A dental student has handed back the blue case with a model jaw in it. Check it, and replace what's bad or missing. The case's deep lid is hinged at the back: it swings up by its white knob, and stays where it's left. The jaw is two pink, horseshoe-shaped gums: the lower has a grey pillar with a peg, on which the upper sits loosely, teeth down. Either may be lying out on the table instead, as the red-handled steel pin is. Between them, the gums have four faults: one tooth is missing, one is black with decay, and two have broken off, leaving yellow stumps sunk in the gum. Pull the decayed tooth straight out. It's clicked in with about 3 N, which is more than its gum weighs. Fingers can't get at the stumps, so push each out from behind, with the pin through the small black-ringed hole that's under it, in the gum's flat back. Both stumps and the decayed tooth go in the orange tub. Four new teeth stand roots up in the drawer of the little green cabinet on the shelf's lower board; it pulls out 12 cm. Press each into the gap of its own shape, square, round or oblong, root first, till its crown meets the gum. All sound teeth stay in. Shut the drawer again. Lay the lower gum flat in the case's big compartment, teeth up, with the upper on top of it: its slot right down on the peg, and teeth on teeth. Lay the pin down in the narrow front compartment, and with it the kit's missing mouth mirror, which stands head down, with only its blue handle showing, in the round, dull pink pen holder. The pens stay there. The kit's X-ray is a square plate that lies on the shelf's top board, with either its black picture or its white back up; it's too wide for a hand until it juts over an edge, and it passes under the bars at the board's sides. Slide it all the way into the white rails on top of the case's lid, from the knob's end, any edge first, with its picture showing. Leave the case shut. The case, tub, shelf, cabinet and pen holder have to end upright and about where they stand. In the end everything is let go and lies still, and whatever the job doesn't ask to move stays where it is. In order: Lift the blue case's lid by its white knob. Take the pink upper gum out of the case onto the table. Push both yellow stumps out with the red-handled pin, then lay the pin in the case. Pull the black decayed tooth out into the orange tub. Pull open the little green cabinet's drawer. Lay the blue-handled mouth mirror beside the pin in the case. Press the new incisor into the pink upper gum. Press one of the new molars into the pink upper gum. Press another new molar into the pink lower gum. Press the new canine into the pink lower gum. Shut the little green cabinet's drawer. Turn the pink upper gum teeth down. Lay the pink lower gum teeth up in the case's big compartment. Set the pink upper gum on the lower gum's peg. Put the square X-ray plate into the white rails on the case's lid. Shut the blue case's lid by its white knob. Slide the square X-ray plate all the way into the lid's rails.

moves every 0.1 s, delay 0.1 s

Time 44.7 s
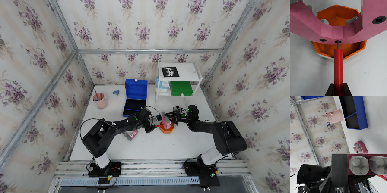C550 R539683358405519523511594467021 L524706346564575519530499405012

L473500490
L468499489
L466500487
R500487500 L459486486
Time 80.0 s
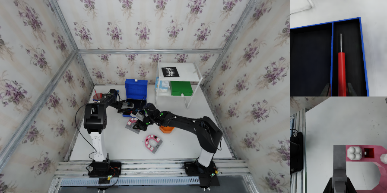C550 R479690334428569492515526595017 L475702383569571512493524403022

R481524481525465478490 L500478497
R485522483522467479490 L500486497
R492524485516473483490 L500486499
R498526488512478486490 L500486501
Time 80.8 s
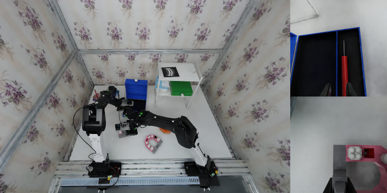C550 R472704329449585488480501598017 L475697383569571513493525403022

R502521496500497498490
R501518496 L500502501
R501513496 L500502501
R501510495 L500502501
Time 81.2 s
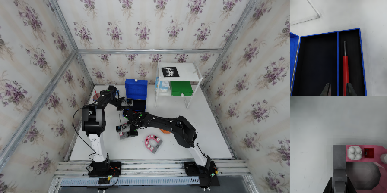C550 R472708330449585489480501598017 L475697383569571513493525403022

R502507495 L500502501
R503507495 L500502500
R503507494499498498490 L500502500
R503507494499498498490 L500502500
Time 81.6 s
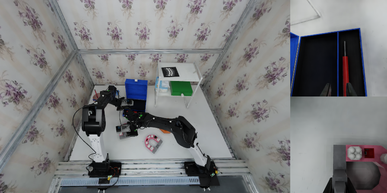C550 R472708330449585489480500598017 L475697383569571513493525403022

R503506494499498498490 L500502500
R502505496 L500502500
R502503497 L500502500
R502502498 L500502499
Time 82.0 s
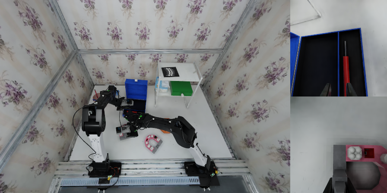C550 R472709329450586488478501598017 L475697383569571513493525404022

R502501498 L500502499
R502500499 L500502499
L500502499
L500502499
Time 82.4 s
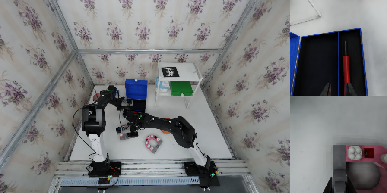C550 R472710328451586488478501598017 L475697383569571513493525404022

L500502499
L500502499
L500502499
R499501500 L500502499
R499503500
R499503500500500500527 L500502499
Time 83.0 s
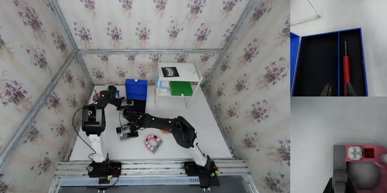C550 R473710328451586487478502598018 L475697383569571513493525404022

R499503500500500500527
R499502500500500501522
R500503500
R501504499
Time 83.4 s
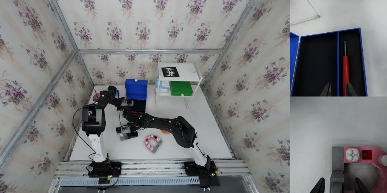C550 R472710329450585488478500597042 L475697383569571513493525403022

R502503498
R503487498
R502470499
R506454499498503497500
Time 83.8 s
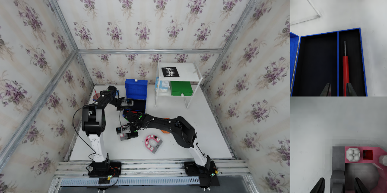C550 R473710328451586487478502597042 L475697383569571513493525403022

R507440501498505497500
R531440499494516487500 L491478489506497500500
R554444498490527478500 L482455477512493500500
R573455497489536470500 L476434465518490500500
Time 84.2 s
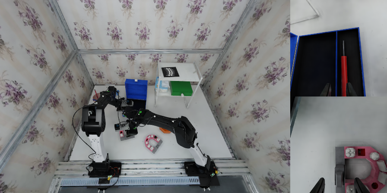C550 R478693327459590487490510599042 L472694376569571516496526404022

R583466500489541465500 L475418465524487500500
R588483502491543462500 L482427457523486501495
R590493502492544461500 L488445448518485501495
R590505501495543461495 L499471441509482502495
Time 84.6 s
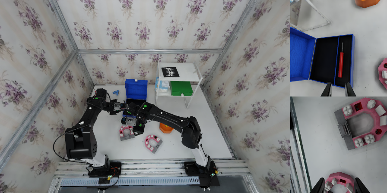C550 R498689327485598487532517593041 L467673359565565540507548412016

R589512499498542461495 L506487439503480502500
R577517500501535467500 L516509442491476503500
R562519502503529473500 L522523446483474504500
R541521504505519482500 L522536451476468507500
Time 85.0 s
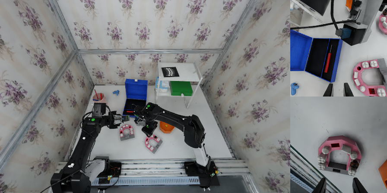C550 R518699325513598482563506578038 L476676337557570543516542411015

R525523506506512489500 L518543453472462511500
R513513507506507495500 L514538456480455516495
R507503508506504498500 L509530461489450519495
R505495509506503499500 L511511470507449514500
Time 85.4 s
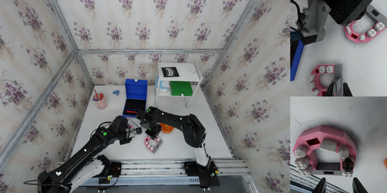C550 R520705325516597483568502574038 L488689315533588534528525407010

R507494507505502498500 L514496478521449509500
R509493506504502497500 L530472485534455498500
R510492505504502497500 L547456487542461487500
R509492504503502497500 L559454494540465482500
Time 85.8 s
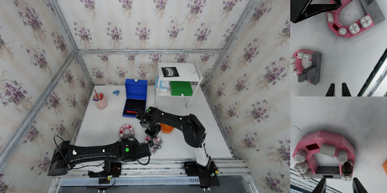C550 R521705326516598485568500573038 L501690302510581558546547425010

R508493502502501498500 L563461501535468480500
R506495500 L555476518526470486500
R503498499 L549488525519473492500
R502500498 L537500532512476497490
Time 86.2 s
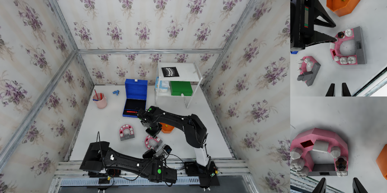C550 R522703327518598487569497572038 L522689303498568573568555451005

L530508537507478501490
L517510538505484503500
L511511536504488503500
L502512533504494502500
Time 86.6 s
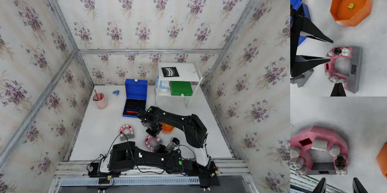C550 R523703326518597486569497572038 L529696313483566573573558464000

L501512531504497500500
L502506522504500499500
L502501514504501500500
L504496508505502500500
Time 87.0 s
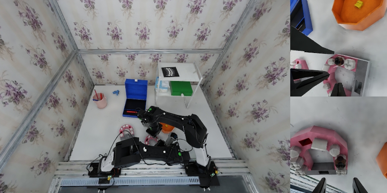C550 R523703326518597486569497572038 L528700320480567572575557467000

L502495506505502501500
L500494506505501501500
L499494506505501502500
L499494505505501502500
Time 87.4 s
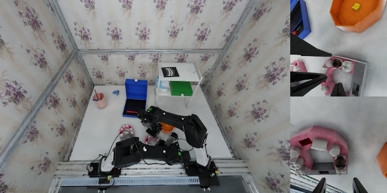C550 R523703326518597486569497572038 L529700320482566573575557467000

L499495504504501501500
L499497503
L499498502
hold
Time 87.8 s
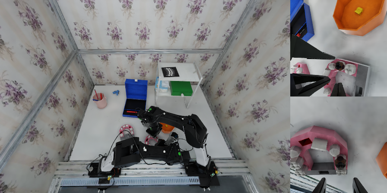C550 R523703326518597486569497572038 L529699321482564575574559468000

hold
hold
hold
R502508500500497500500 L500508506499499500505
R504515499500494499500 L500517513
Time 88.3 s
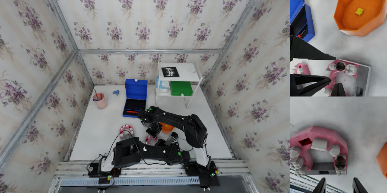C550 R523704326519597486569497573038 L529700322481564575574560468000

R503521500500494500500 L500522515
R499521502501496501500 L502524515
R496519504501497502500 L505520509
R495516505502498502500 L506517506
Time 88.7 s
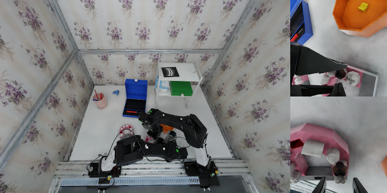C550 R525709325519597486567498575038 L528706326479564574573561468000

R496512504 L505511503
R497509503 L504507502
R498507503 L504503502
R499506503 L503502502
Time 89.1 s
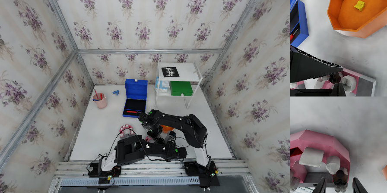C550 R524711326518598487567498575038 L528708326481564574573560468000

R500506502 L502506502
R500506502 L502510501
R500505501 L501513500
R501505501 L500513500
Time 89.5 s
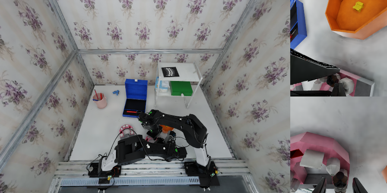C550 R524711326517598488566498575038 L529709327481564575574560468000

R501504500499499498495 L501511499
R501503500499500499495 L500511498
R500501500499500499490 L500511497
R499499500500500500490 L500511497
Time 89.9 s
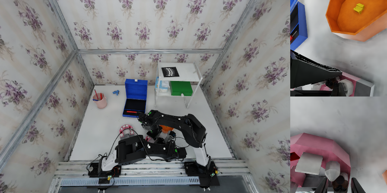C550 R524713326519597487565497576028 L529709328481562576574560469000

R499499500500500500490 L500510496497500500500
R499498500500500500490 L500510496497500500500
R499498501500500500490 L500510496497500500500
R499498500500500500491 L500510496496500500500
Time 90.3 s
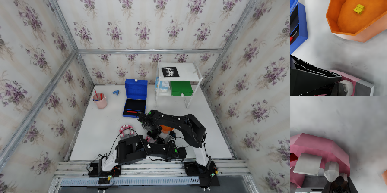C550 R524713326519597487565497576019 L529709328482561577574560470000

R499498500500500501495 L500510496496500500500
R499499500500500501495 L499509497496500500500
R499496500500500501495 L499509497496500501500
R499493500500500501505 L498509496496499501500
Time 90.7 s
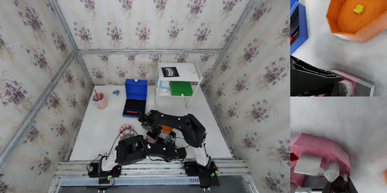C550 R524712326520597487565497576019 L529709328482561577573561470000

R499491500 L498509496496499501500
R499489500 L499509497496499500500
R499486500 L500509496496499500500
R499486500 L500509496496499500500
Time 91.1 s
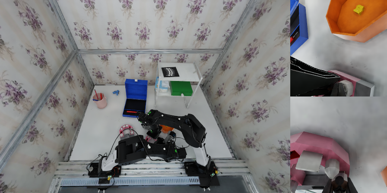C550 R524711326520597487565497576019 L529709328482561577573561470000

R499483500 L500509496496499500500
R499480500 L499509496496499500500
R500477500 L500500496496499500500
R501475499 L500491496496499500500
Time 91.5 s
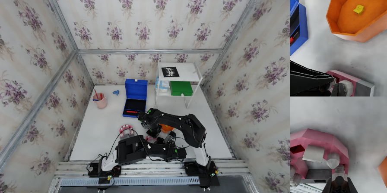C550 R523707327520597487565497576019 L529709328482561577573561470000

R502479498 L500485493496499500500
R502483497 L501480491496499500500
R502487498 L501477490
R502488498 L502477493
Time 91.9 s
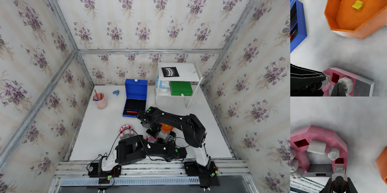C550 R524705327521597486565497576019 L528709326480565574573560467000

R501488499 L502475495
R500488499 L503474495502500498500
R500490499 L504472496503500497500
R500494499 L504470496503500497500
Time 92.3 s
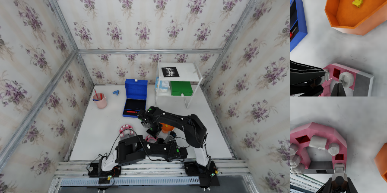C550 R524703326519597487565497576019 L528708325479565573572561467000

L504470496503500497500
L504469496503500496500
L503472497503500496500
L502474498503500496500
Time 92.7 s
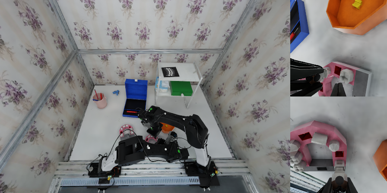C550 R524702326519597488565497576019 L529706324478565572572561467000

L503475500503500496500
L503474500504500496500
L504475500504500496500
L504475500504500495500
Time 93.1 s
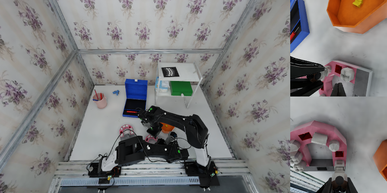C550 R524702326519597488565497576019 L528705323478565572572561467000

L504477501503500495500
L502481502503500497500
L501487503503500498500
L500494502
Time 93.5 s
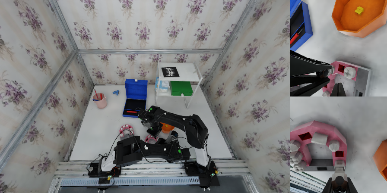C550 R524702326519597488565497576019 L530699323481565574574559468000

hold
hold
hold
L499502500
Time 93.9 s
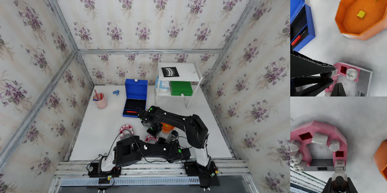C550 R524702326519597488565497576019 L530699324480564574574559469000

L499502500
L499502500
L499502500
L499502500
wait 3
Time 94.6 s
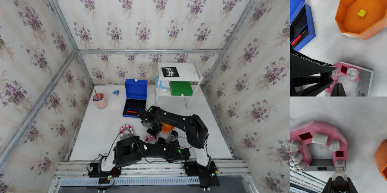C550 R524702326519597488565497576019 L529699324480564574574560469000

hold
R505489508500499501500 L503482493
R510477517501497503500 L504463485
R526477536503492508500 L504465487
R540482553505489512500 L501475491
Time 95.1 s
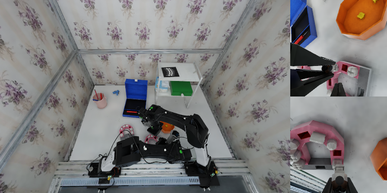C550 R528699333515598488564500577019 L532692320483564575575558467000

R553488558508485513500 L493491497499499503500
R555493558511482513500 L493498500499498503500
R539504542511482509500 L496499501
R523512530510483506500 L497499501
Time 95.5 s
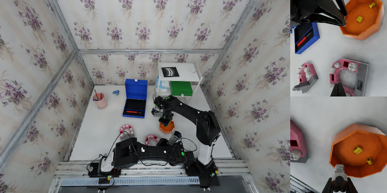C550 R545698348505600493559502581019 L531690319482563575574559468000

R508522517508487504500
R500527511506491503500
R498523509506495502500
R497519510506497502500
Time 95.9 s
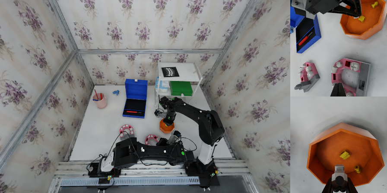C550 R548706349504600496550501587019 L530690320481563575574559468000

R498512509505498501500 L501502499
R499507507503499501500 L501502499
R500504506 L501502499
R501503504 L500503499
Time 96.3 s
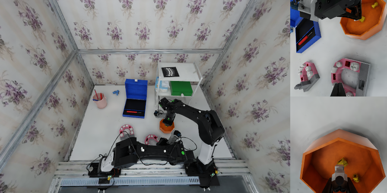C550 R547708350502600499549500587019 L531690320481564575574559468000

R501503503 L500502500
R502503503 L500502500
R502503503 L500502500
R502503502 L500502500
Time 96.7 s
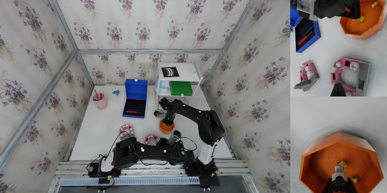C550 R547708351501600500549499587019 L531690319481564574574559468000

R502503501 L500502500
R502502500 L500502500
L500502500
hold
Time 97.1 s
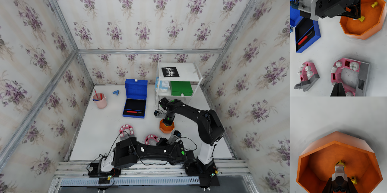C550 R547709351502600500549499587019 L531690319481564574574559468000

hold
hold
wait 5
R500500500500500500517 L477498512504496495514
R500500500500500500516 L454496524509491489506
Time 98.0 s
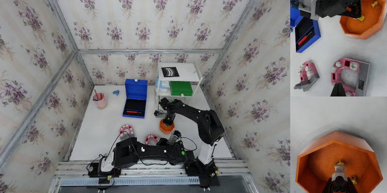C550 R547709351502600500549499587029 L526693320479564574574560469006

R499500500500500500510 L435489534513486483500
L437475540517485474500
L443472541520485471507
L444476541521486472507
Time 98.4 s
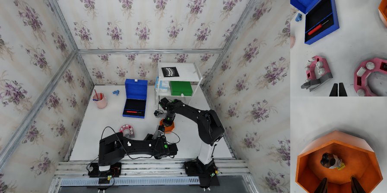C550 R547709351502600500549499587034 L504691330475560576584552486005

R500481500 L444480541521486474507
R500462500 L444480541521486476500
R503451505505504502500 L445478542521487476505
R507447510511508506500 L445477542521487477500
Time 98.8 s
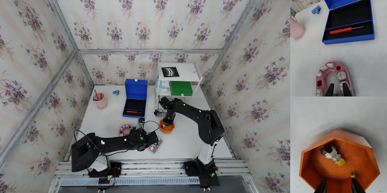C550 R547703353502600500549499587034 L480689342472553580594533511013

R517454514518516510500 L445477542522488478500
R521459521524522514500 L447477543522489479500
R523466526528526517500 L449478543521491479506
R519469533531527518500 L450476545521492479506
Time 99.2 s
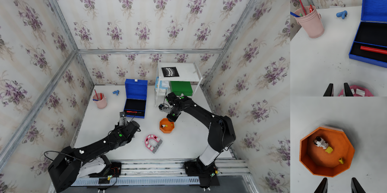C550 R554693355494598518564490577034 L455687353463546581593512536017

R517467539534528519505 L451474546522494479506
R515464544536528520505 L452473546523495479500
R516461546537528521500 L453472546524495480505
R516457547538528522500 L454473546524496481500
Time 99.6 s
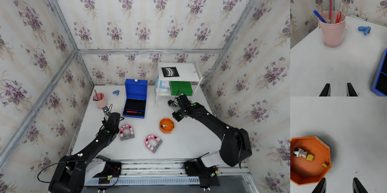C550 R561689363489588546583483553038 L432685364456543579584489553024

R517455547539529522500 L458472544524497483500
R518451546540529522500 L460465544525497484500
R519450545540528522500 L467460543526497486500
R520447543540528522500 L469461541525497488500
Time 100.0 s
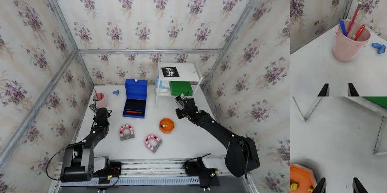C550 R568684374494567574597486521038 L413686375452542577572469562026

R520446540538526520500 L479474536521500492500
R519445536537524519500 L486486533518501495500
R513452527529517515500 L496485525515503498500
R508462518521511511500 L500476519514503500500
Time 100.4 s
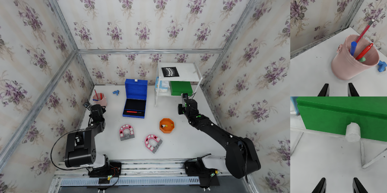C550 R572677382503547588600495499038 L408691381453542578568461562026

R504471511514507508500 L500465515515503502500
R503478508511504506500 L500465513514502502500
R502482506509503505500 L500468512513502502500
R501485504507502503500 L500470511512502502500
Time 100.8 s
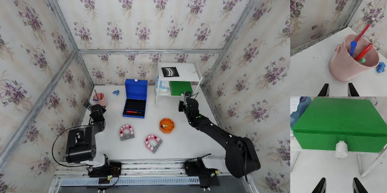C550 R573672385505540592600500495038 L408689382454538580569458559026

R501489502505501502500 L500473509511502502500
R500493501 L500479506508501502500
R500495500 L500486503505500501500
R500497499 L500491501
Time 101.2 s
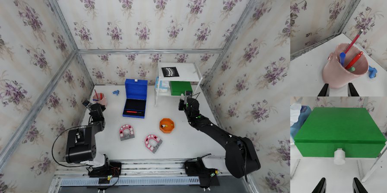C550 R573671385505537593600502494038 L408683384454531583570454555026

L500497500
hold
L501503499
L501503499
